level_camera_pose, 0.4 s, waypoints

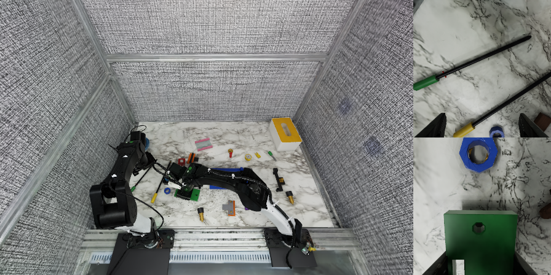R -123 861 347, -25 97 5, 21 0 98, 59. L -324 768 438, -16 97 19, 77 0 64, 70. Camera 897, -1 77 64, 100 1 0
R469715337475597505521500598059 L419692359484597519577500564070

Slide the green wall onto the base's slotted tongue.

R477695342475597493559521578018 L419692359484597520576500565070
